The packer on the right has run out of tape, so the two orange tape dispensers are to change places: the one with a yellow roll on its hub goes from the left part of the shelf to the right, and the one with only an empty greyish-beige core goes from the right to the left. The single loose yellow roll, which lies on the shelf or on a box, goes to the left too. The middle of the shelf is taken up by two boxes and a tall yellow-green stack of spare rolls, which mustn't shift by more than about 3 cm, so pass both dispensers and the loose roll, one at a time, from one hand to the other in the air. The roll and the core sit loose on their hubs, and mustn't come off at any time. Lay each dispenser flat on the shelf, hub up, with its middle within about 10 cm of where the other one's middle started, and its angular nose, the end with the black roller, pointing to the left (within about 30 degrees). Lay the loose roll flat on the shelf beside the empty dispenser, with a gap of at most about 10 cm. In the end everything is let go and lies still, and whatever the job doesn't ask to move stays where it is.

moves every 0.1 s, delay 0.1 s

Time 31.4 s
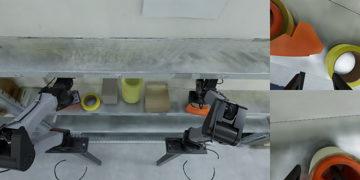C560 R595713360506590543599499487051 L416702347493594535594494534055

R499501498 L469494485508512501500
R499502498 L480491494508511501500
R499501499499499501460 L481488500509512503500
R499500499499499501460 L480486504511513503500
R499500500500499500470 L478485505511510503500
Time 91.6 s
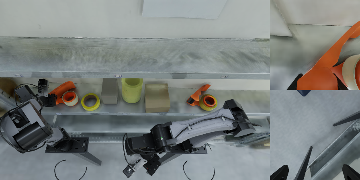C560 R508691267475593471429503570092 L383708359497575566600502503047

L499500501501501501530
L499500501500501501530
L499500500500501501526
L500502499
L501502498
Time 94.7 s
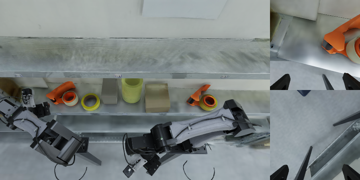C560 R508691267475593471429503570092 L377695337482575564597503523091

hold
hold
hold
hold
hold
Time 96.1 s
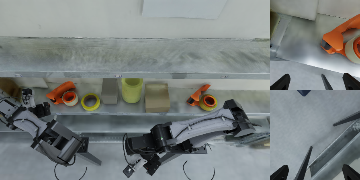C560 R508691267475593471429503570092 L378695337483575565597502523091

done
